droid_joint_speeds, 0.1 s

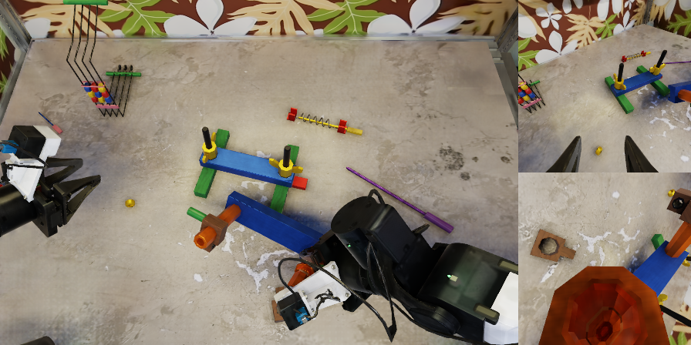R joints 50 61 36 -27 -4 -75, 171 -75 115, 33 50 -80, 70 44 56, 22. L joints 20 55 33 -20 52 36, 279 262 188, 69 -60 -41, -66 -75 0, 40. Camera -6 -5 720, 48 1 -88, 1 -100 -1

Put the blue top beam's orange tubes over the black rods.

[0.22, -0.14, 0.01, -0.11, 0.59, -0.39, 1.00, -0.45, 0.29, 0.50, -0.34, 0.01, 0.44, 0.57]
